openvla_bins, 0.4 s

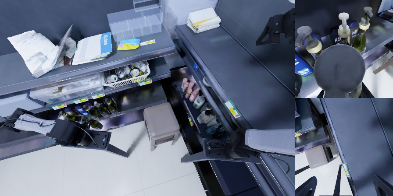R 393 -174 363, 9 2 100, 100 2 -9, 92. L -453 175 925, 29 -54 79, 96 22 -20, 36. Camera 1078, -5 -50 -87

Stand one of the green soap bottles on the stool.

128 128 128 128 128 128 255 171 116 132 129 132 142 0
